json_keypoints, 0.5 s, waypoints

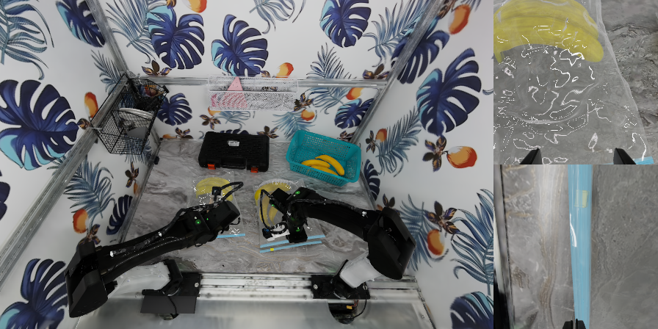R 148 -135 86, -17 -5 -98, 97 15 -18, 3. L 220 149 149, 66 -2 -75, -4 -100 -1, 50. Camera -122 48 878, 63 -1 -78, 1 -100 2
{"right": {"points": [169.3, -128.8, 204.1, 137.4, -136.7, 88.1, 159.5, -133.4, 84.1]}, "left": {"points": [140.5, 150.7, 239.0, 218.2, 113.7, 148.3, 221.0, 183.9, 149.3]}}

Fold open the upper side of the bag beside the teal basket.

{"right": {"points": [176.0, -120.4, 222.1, 128.7, -131.6, 110.7, 164.5, -124.4, 101.2]}, "left": {"points": [140.4, 150.8, 238.8, 218.1, 113.4, 148.2, 220.9, 184.2, 149.1]}}
